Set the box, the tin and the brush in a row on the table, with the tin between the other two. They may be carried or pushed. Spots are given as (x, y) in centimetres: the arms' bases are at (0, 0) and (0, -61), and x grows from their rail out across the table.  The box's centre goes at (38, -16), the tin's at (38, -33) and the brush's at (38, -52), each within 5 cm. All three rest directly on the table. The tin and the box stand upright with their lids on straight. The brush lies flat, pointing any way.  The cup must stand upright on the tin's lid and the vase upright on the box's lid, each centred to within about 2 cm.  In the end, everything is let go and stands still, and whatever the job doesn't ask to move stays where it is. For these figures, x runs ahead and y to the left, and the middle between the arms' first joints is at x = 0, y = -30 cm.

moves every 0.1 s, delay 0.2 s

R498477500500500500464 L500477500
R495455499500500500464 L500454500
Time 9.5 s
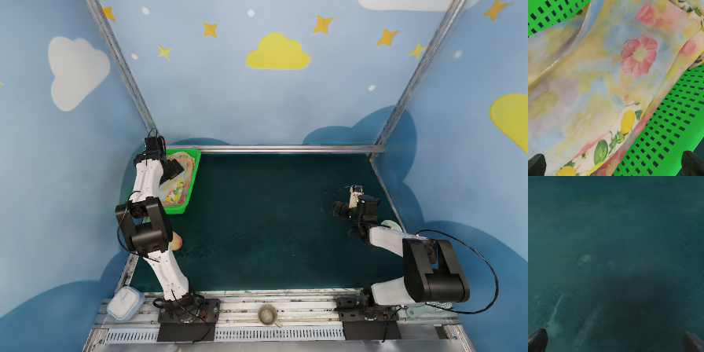C551 R597704382502559581599507492095 L403681398477588542571486569094

R508447496500503500481 L496451488
R521449493501505500500 L493463471499499500500
R533471484496508500500 L491484453494498499500
R539490476492510500500 L490489446495498500500
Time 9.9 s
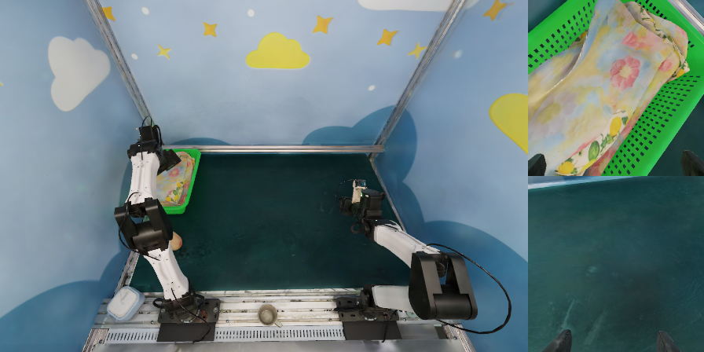C551 R597692382503557582599507492059 L402669400476586546571484569094

R537493474492510500500 L491487447499498502500
R535489474495510500500 L493488448501498503500
R523487483498506500500 L494487466502499503500
R522488482498507500500 L493489471503499504500
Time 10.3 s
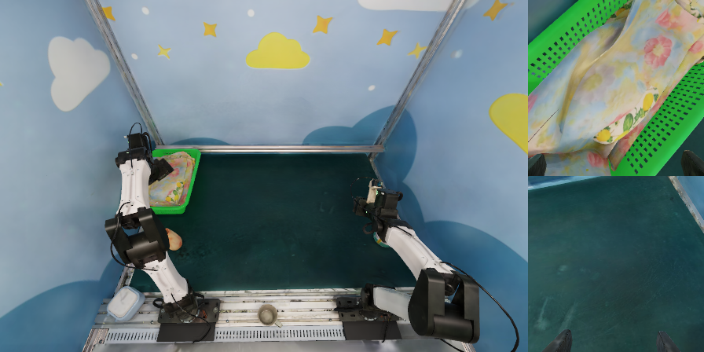C551 R611689375514562577597506478059 L399670384475589538568488572094

R524489479497508500500 L493495469503499504500
R531489473497512500500 L493500458502498504500
R523488480499509499500 L494493468503498504500
R519490478498509499500 L494490471505498505500
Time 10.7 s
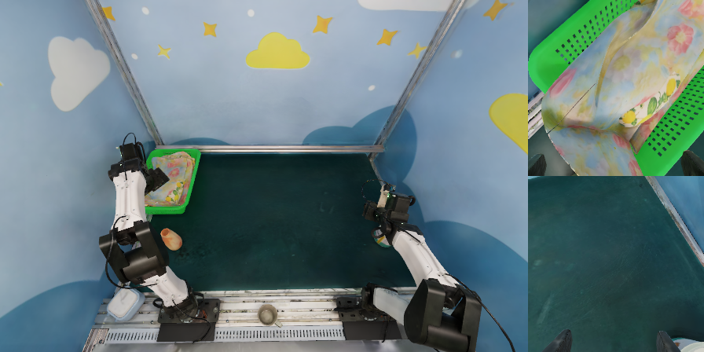C551 R620689368521566572594506467059 L398671373473589537566489574094

R520494474497511500500 L494494469504498505500
R525495467497514500500 L494501459502497504500
R519496475498511500500 L495497470502498504500
R516500473497511501500 L496496472503498505500
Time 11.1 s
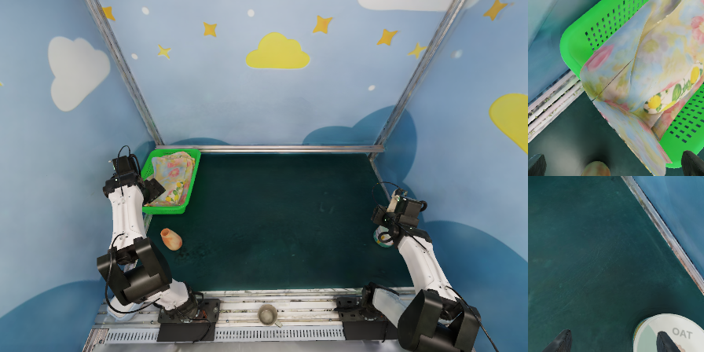C551 R627688360528568568590505458059 L396672361470588537564490576094

R514505468495513502500 L497500469503498505500
R518506461494516502500 L496505459502497505500
R512505469496512502500 L496499470502498504500
R510506468495513502500 L497498472503498505500
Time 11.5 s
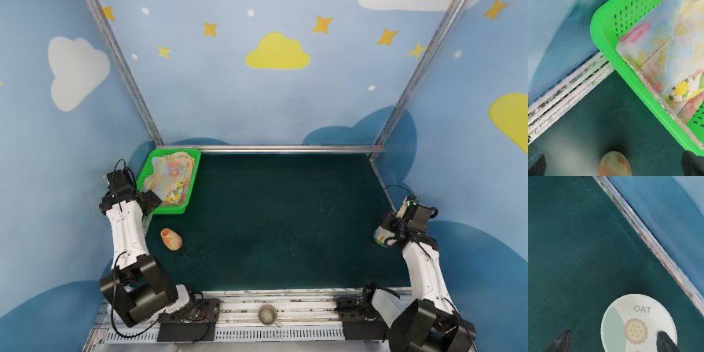C551 R633687352536569563585504447059 L396675350466587535561492579094

R509509465495514503500 L498502470502498505500
R511509459495516503500 L500508459501497504500
R509507468496513503500 L500502471501498504500
R506508467495513503500 L500501473502499504500
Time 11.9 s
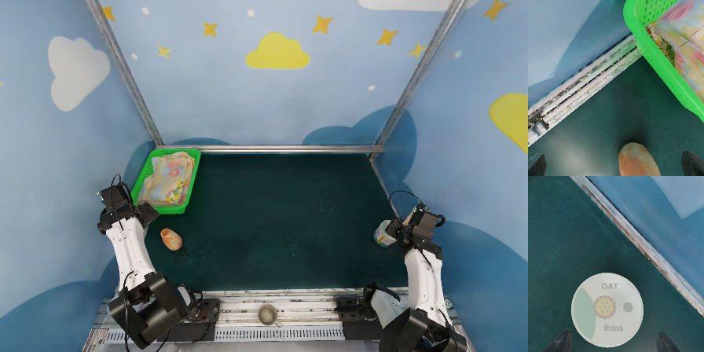C551 R636688343542572555577504436059 L395677339462586534558493581094

R504509465495513503500 L500506470501499504500
R506509457495516504500 L501511460500498504500
R504507466496513503500 L501505472501499504500
R502509466496513503500 L502504474501500504500
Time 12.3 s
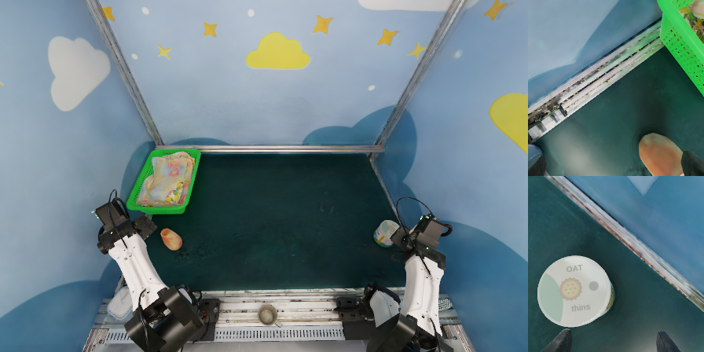C551 R639690333547575547568503427059 L395681328459585532554494584094

R500511463495513504500 L503508471500500504500
R500512456495516505500 L504513462500499503500
R499509466496512504500 L504507473500500503500
R497510466496511504500 L505507475500502503500
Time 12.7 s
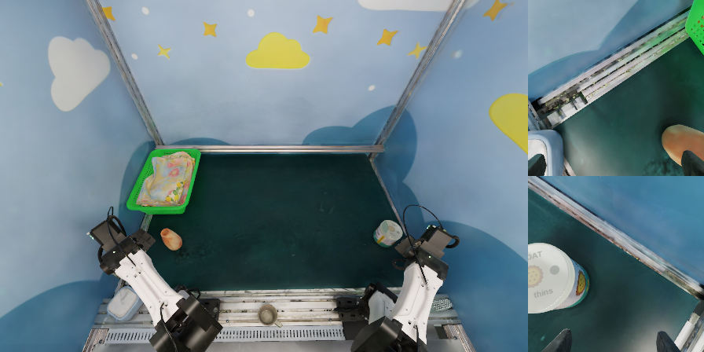C551 R641692322551577538557502418059 L395684317454584530550496587094

R496512463496511505500 L507511473499502502500
R496514455496514506500 L507517463499500502500
R494511468497508504500 L507510475500502502500
R492511471497505505500 L508510478500505502500
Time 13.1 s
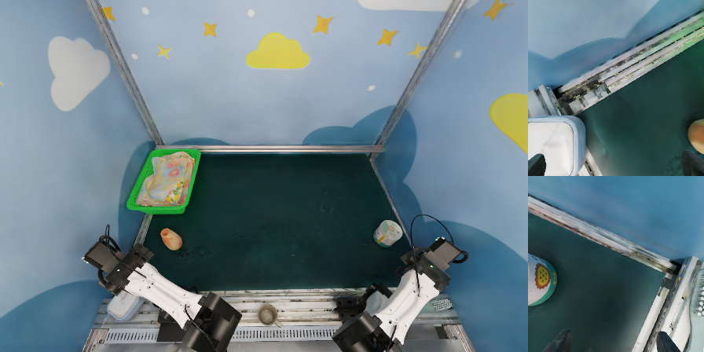C551 R643693309556579527541502409059 L395687306450582528545497589094

R493513469497505505500 L508512477500506502500
R494513463497507505500 L509517470500504501500
R493511473498503504500 L509513480500506502500
R494510482499499503500 L508509489501509502500
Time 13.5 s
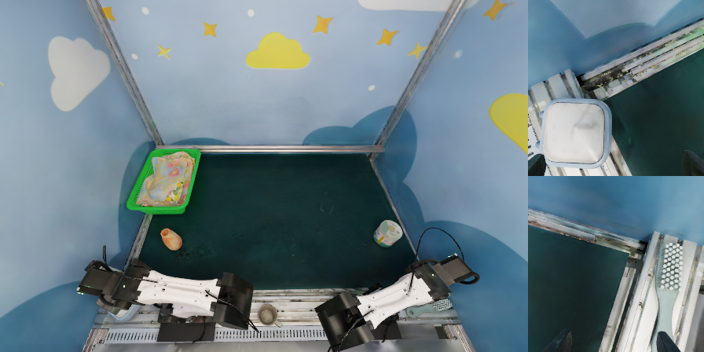C551 R643697297556581516527500404059 L396691295447581524540499592094

R496509486500498503500 L506507493501510503500
R497508487500498502500 L505507491501507502500
R498507489500498502500 L505508493501507501500
R498506496500496502500 L505505500502507501500
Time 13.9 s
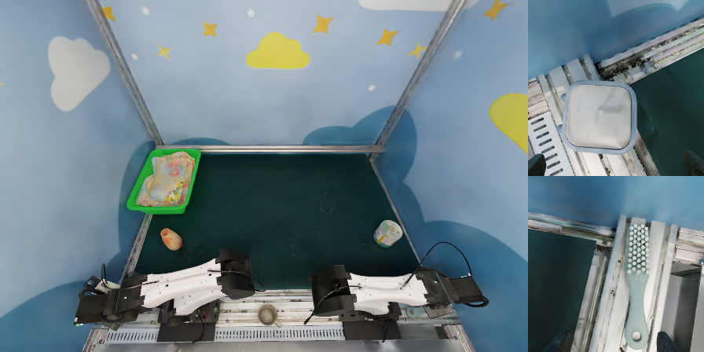C551 R643699287555583510519499402059 L397695287446581523539500592094

R499505498501496502500 L504504501502506501500
R500504498501497501500 L504503502502505501500
R501504496 L503504500502504501500
R502504496501498500500 L503504499502503501500
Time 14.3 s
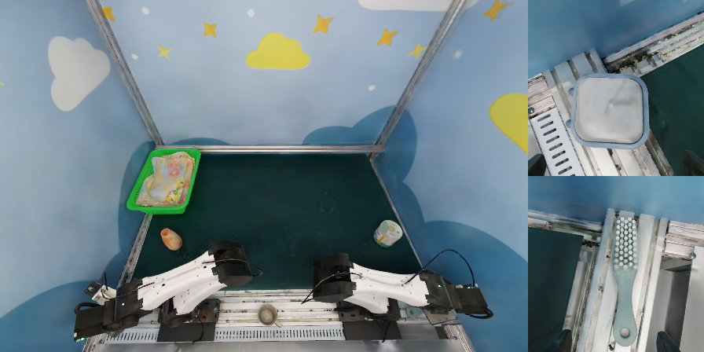C551 R642701284553584509518499402059 L397697284446581524541501591094

R502503498 L503503500502503501500
R503503498501498500500 L502502501502503501500
R503503498 L502502501503503501500
R502502499 L501502503503503501500
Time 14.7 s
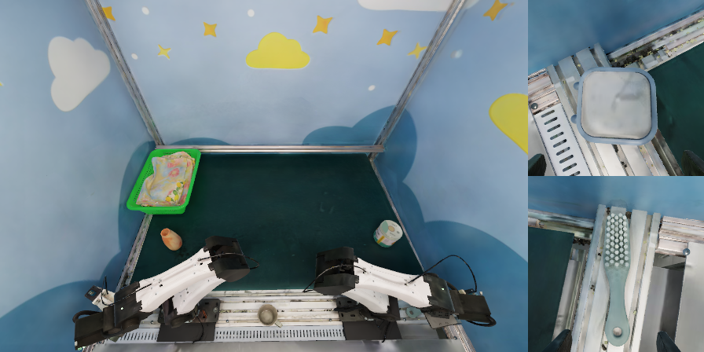C551 R643702281552585508517499401059 L397698282446581523541502591094

R501501501 L501501504503503501500
R501500503 L501499506502503502500
R501500504 L501498505502503502500
R500500503 L501498505502502502500
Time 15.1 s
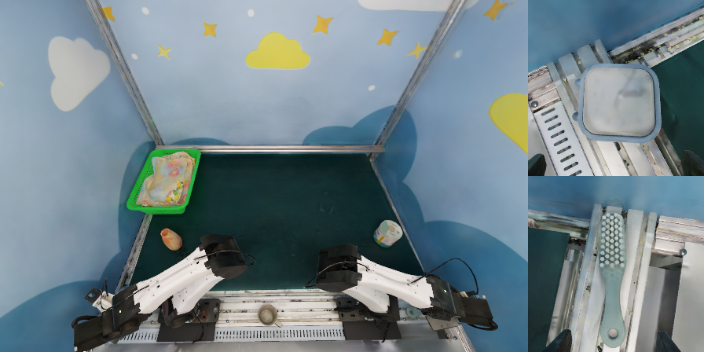C551 R643703280552585508516499401059 L398699281446581524542501591094

R500501503 L500498505502502502500
R500501502 L501498505
L501499503
L501499502
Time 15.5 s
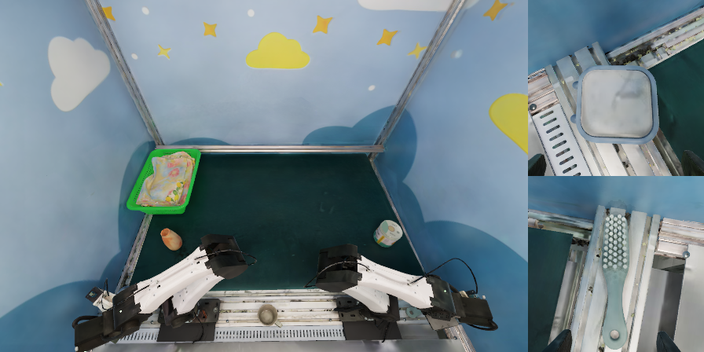C551 R643703281552585509518500402059 L398699282446580525543501590094

hold
hold
hold
hold
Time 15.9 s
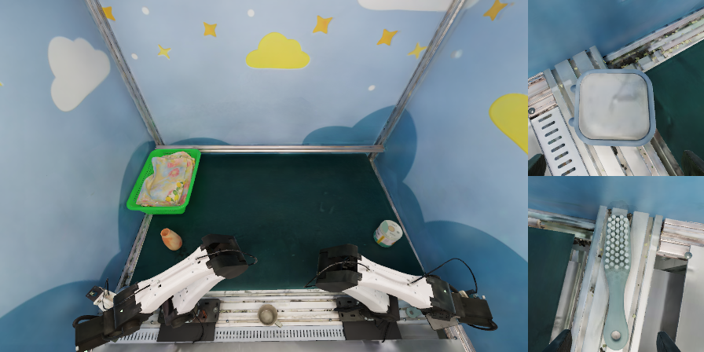C551 R643703281552585510519500402059 L398699282445579526544501590094

hold
hold
hold
R505511501 L489510505500501499500
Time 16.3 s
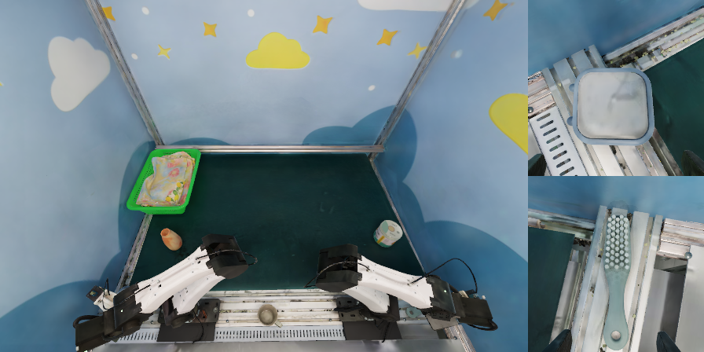C551 R643703281552585510519500402059 L398699282445579527544500590094

R511523502499498500500 L479519510
R515530503 L471525512500502499500
R514519501 L474516503
R519512499498500496500 L474509496497495504500
R521509498498501494500 L478506495497495505500
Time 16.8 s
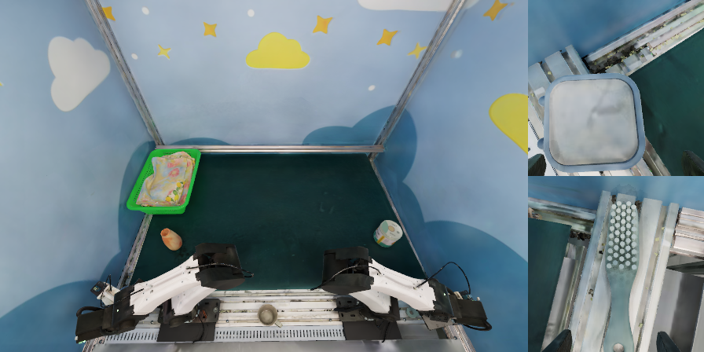C551 R644711283548587512521502402059 L395706288452581533550495587094

R517511499498501496500 L482505496497496505500
R514511500498502497500 L486506497497497503500
R515506499498502496500 L489505496497497503500
R514506499498502496500 L491505496498497502500
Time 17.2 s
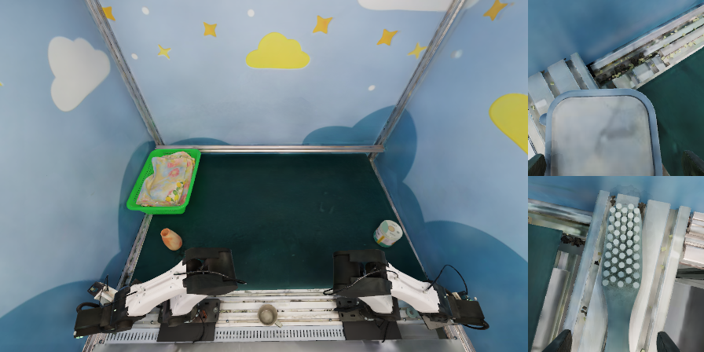C551 R648716283549586513523502403059 L391709288450581531548496588094

R512506498499503497500 L493504496498498502500
R510505499499502497500 L494505497
R509502498499502498500 L495504497
R508502499499502498500 L496505498
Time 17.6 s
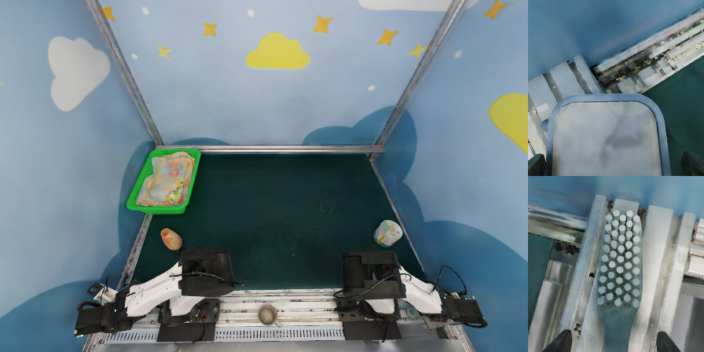C551 R651719283550586512522501402059 L390710287448580530547498588094

R508503500 L497506498
R507504500 L498506498
R505503499 L497505498
R503501499 L497504498
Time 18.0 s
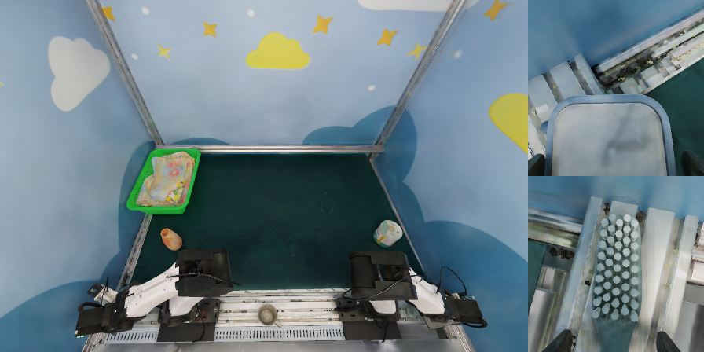C551 R652721284550586513522501402059 L389711287448580530547498588094

R501501499 L497504498
L497503498
L497503498
L497502498
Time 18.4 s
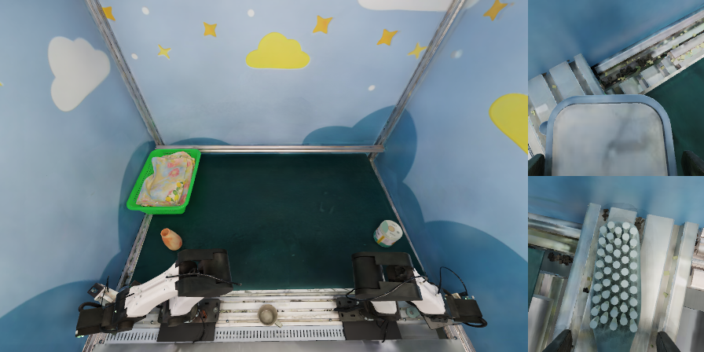C551 R653721284551585512522501402059 L389711287448580530547498588094

L497502498
L497502498
L497503498
L498502497
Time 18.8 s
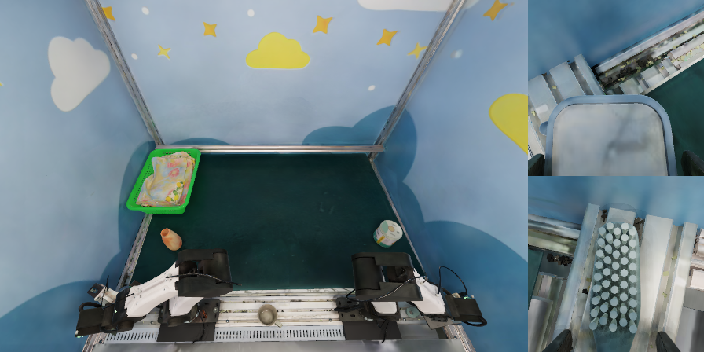C551 R654722284551585511521500402059 L389711287448580530547498588094

L498502497
L499502497
L499502497
L499502498
L499502498
L499502498
L500502498
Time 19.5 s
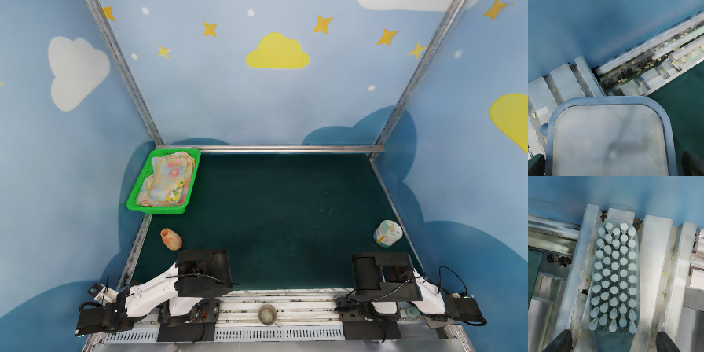C551 R654721284551585511520501402059 L389711287447579530547498588094

L500502498
L500502498
L500502498
L500502498
R499500500500500500460 L500502498499499500460
R499500500500500500460 L500502498499499500460
R498501499499499501460 L502503499499499498460
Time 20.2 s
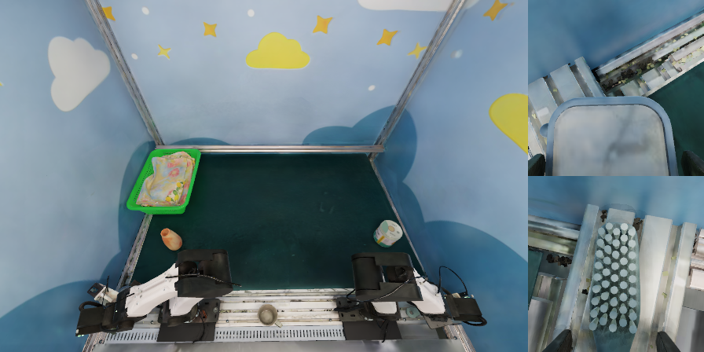C551 R654721284552585511520501402051 L388711287446579529546499589091

R498501499499499501471 L502503499499500498460
R498501499499499501471 L502502499499500499460
R498501499499499501471 L502502499
R497492499 L502495499
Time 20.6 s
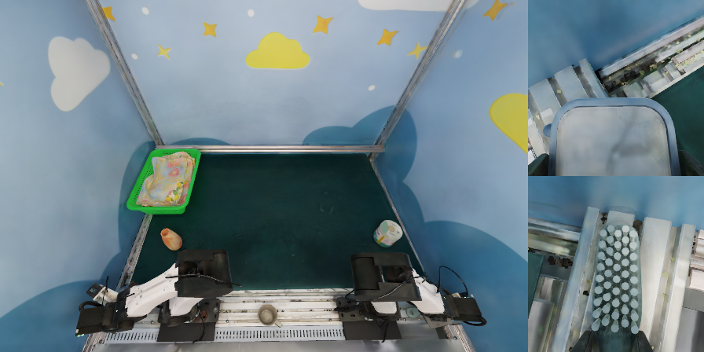C551 R654721284552584512520501402029 L388711287446579529546499589088

R496483500 L502487499
R495463500 L502470500
R498443500 L502454499
R504448500 L500458501
R504467501 L501471502
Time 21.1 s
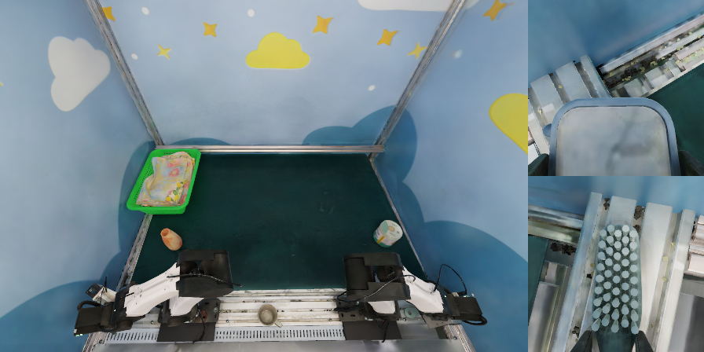C551 R651717283549587510520500402029 L388709286448581527545499589088

R499490502 L506489503
R501494502 L505492503
R506490501501500497490 L501490503
R509488501501500495490 L498489502
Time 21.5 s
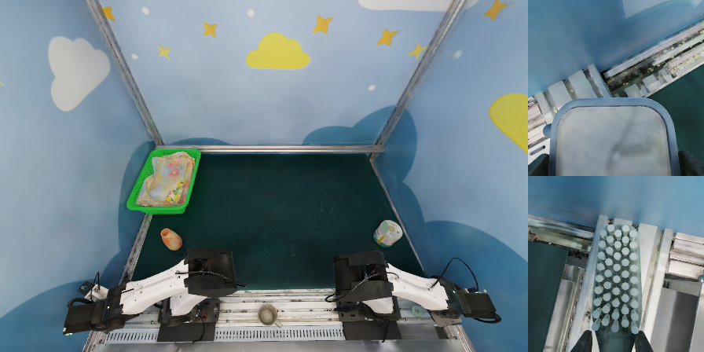C551 R650709283549587510521499402029 L389703286448581526545499589088

R510488500501500495490 L497488502501501503490
R510489501501500495490 L496489501501501503490
R508491501501500496490 L497493502
R506494501501500497490 L499497502
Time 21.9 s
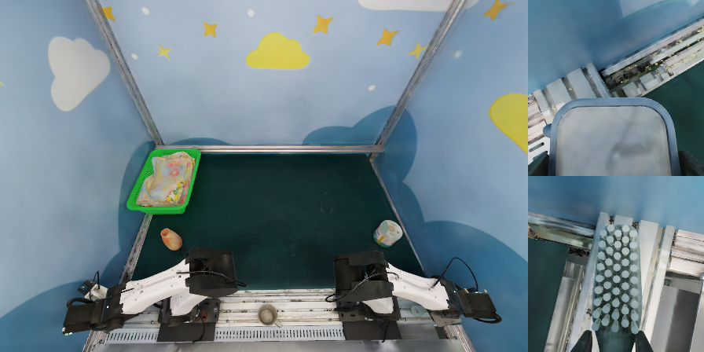C551 R650708283549587510521499402029 L389701286448581527545499589088

R504497501 L500499503
R503499501
R502499501
hold
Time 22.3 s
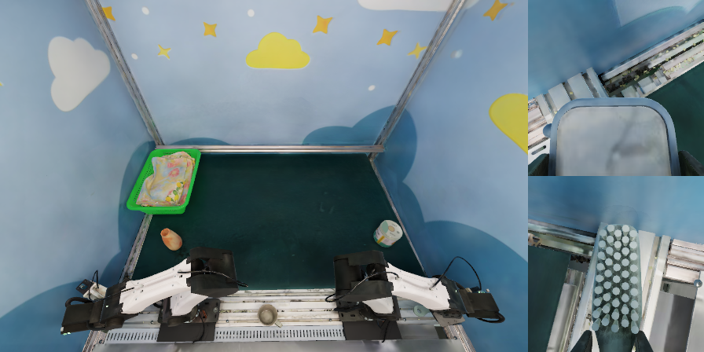C551 R652707284551585511521499402029 L389700287448581528546499589088

hold
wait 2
R490486512500499500490 L509482510500504500490
R481471525500497500490 L519463521500508500490
R475468531500496501490 L525456529500510500490
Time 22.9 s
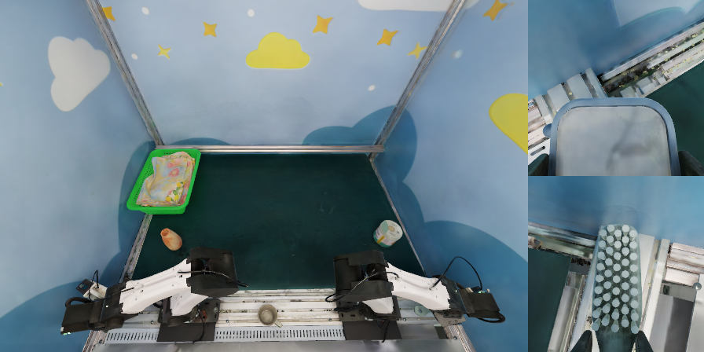C551 R652706284552585511521500402029 L389700287448581528546499589088

R472474527499498503490 L529464529500510498490
R470487520498502507490 L532479526500508493490
R474499510497504509490 L526493515499503491490
R477497509497504506490 L524493515499503492490
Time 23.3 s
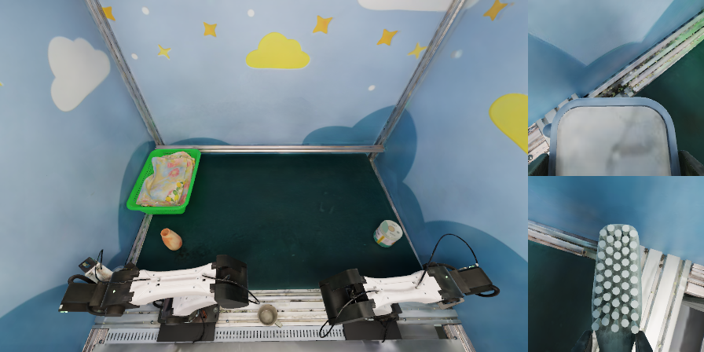C551 R648693296556581519532500405029 L394683297446576536559503581088

R478495511497504504490 L523490517498503494490
R476491519497502502490 L524484523498506496490
R483493511497504501490 L517488515498502498490
R485495508496506500490 L516491514498501498490
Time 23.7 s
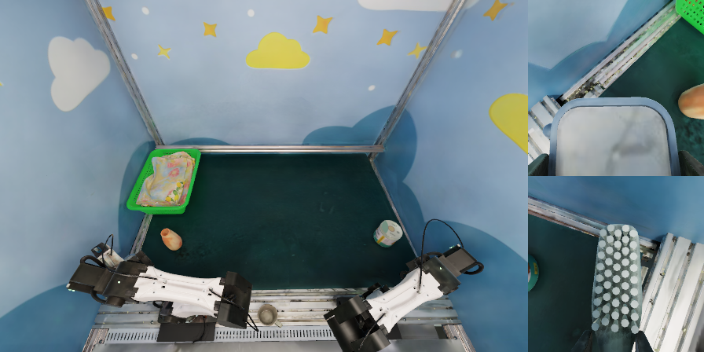C551 R640691305550584522537502407029 L402678305454578542568500573088

R486498509495507500490 L517493516497501498490
R482497518495503500490 L520489524497504499490
R489497510496505499490 L512491515498500500490
R491498508496507498490 L509494514498498500490
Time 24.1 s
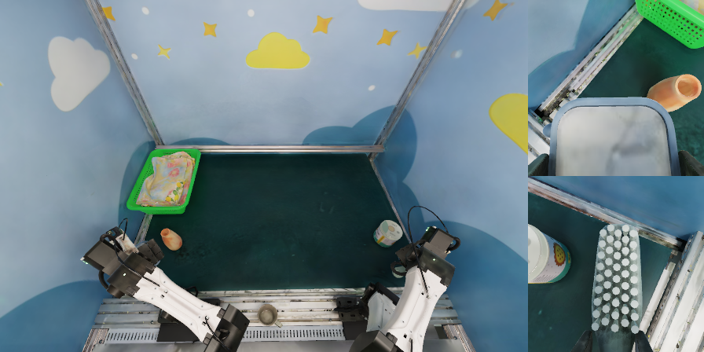C551 R633689314547585525543503410029 L410674314462579548577499564088

R490498511497506497490 L510497517497499499490
R485498519496502497490 L516496527497504500490
R492498512497503497490 L509496520
R493499512497504496490 L506497520499499502490
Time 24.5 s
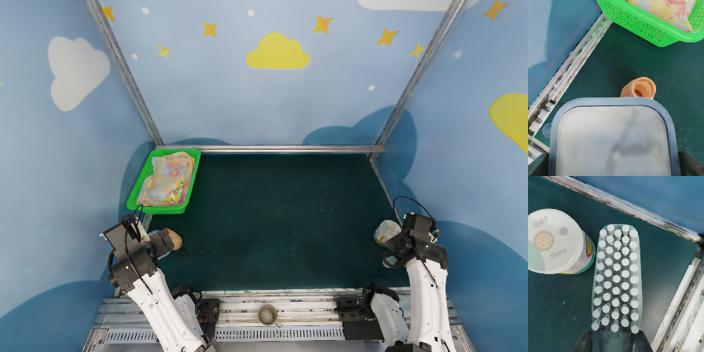C551 R627688322544586526546503411029 L417671322469580552584498554088

R491499514498503495490 L507497523500500503490
R486499522498500495490 L514495532501504504490
R492499515498501495490 L508495527502502504490
R494501516499502494490 L507496527503502504490
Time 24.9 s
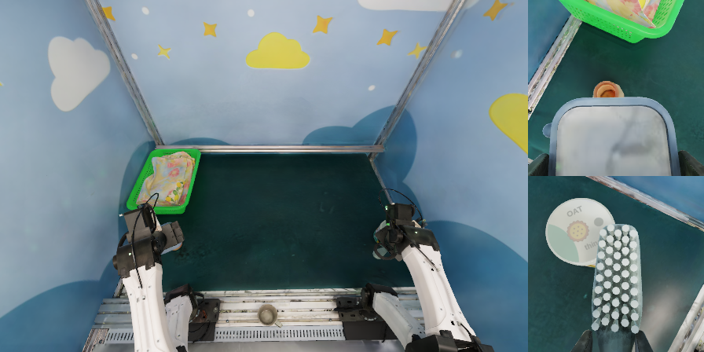C551 R620689329542587526549503413029 L425671329476582552590498544088

R491501519499500494490 L509498529504502504490
R486500526500498494490 L517499535504506504490
R492499520500499494490 L512497529504504504490
R493501519501500494490 L511499530504503504490
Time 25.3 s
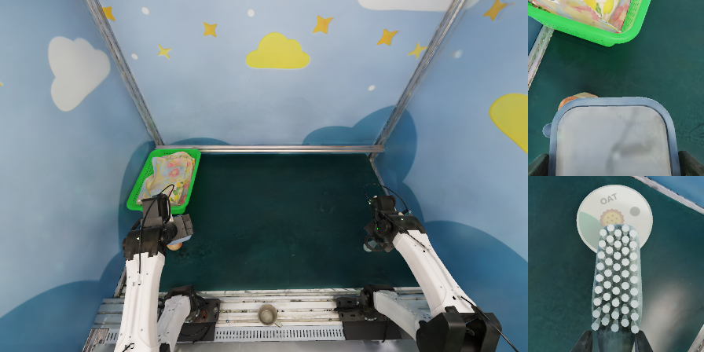C551 R614690337541588526552501415029 L432672337482583554594498534088

R491502520501499493490 L514501531504505504490
R486504525500497493490 L520502535505508504490
R491503519500498494490 L514500529505505504490
R492503519500499494490 L515502530505505503490
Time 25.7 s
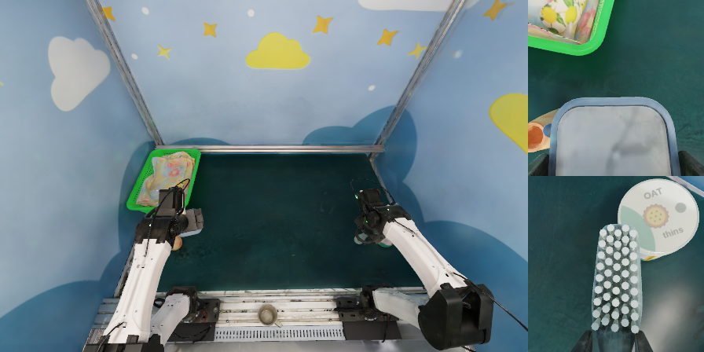C551 R608692345540587528556501417029 L440674345488583554597498524088

R490503521501498494490 L518503531506506503490
R484506526500496493490 L524507535505508503490
R490505518500498493490 L517505528505505503490
R490505518500498493490 L518507528505505503490
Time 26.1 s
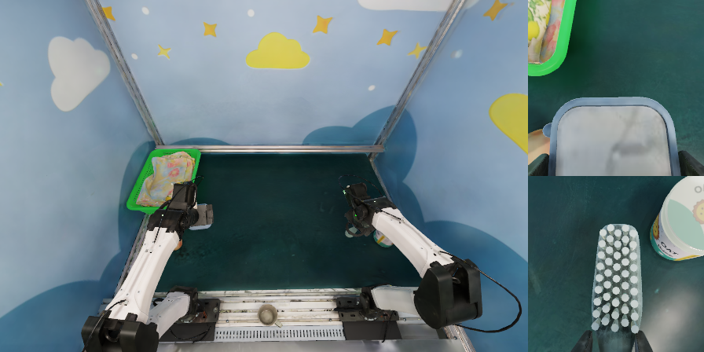C551 R602694353538587530559502419029 L447677352494583555599498513088

R489506519500498494490 L521508528506506502490
R485509524500497493490 L527513531505509502490
R490508518500498493490 L519511526504506503490
R490509517500498493490 L520513525504507502490
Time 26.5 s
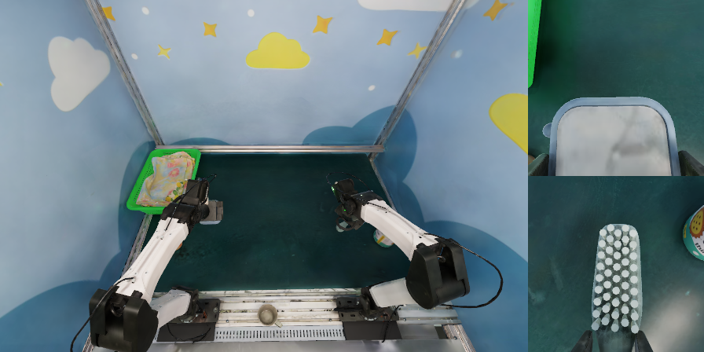C551 R595697360537587532563502422029 L456680359500582557600498503088

R488509518500498493490 L523514525505507502490
R483511522500497493490 L530518527505509502490
R489510516500497494490 L523515522504507502490
R490512514500498493490 L522517521504506502490
